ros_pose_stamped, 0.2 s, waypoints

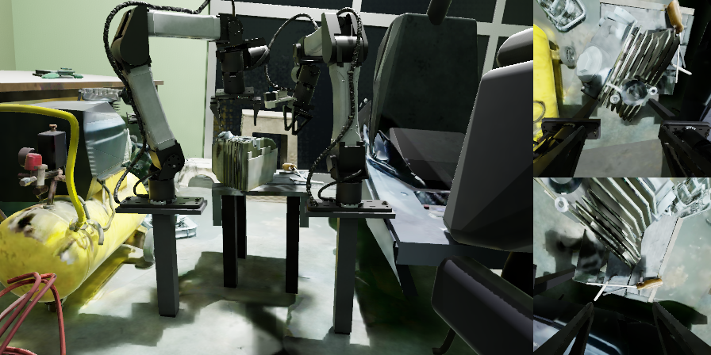R 298 -90 161, -5 30 -95, 96 29 4, 75. L 159 58 196, 23 -4 -97, 8 -100 6, 92. Camera -969 -83 328, 97 5 -25, 5 -100 0
right_pose: {position: {x: 0.2979, y: -0.0904, z: 0.1610}, orientation: {x: -0.586, y: -0.795, z: -0.109, w: 0.112}}
right_gripper: {position: 0.0747}
left_pose: {position: {x: 0.1591, y: 0.0584, z: 0.1965}, orientation: {x: 0.992, y: 0.041, z: 0.114, w: 0.026}}
left_gripper: {position: 0.0921}

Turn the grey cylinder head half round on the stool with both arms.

right_pose: {position: {x: 0.2958, y: -0.0650, z: 0.1562}, orientation: {x: -0.501, y: -0.851, z: -0.071, w: 0.140}}
right_gripper: {position: 0.0744}
left_pose: {position: {x: 0.1491, y: 0.0527, z: 0.1863}, orientation: {x: 0.984, y: 0.119, z: 0.132, w: -0.005}}
left_gripper: {position: 0.0932}
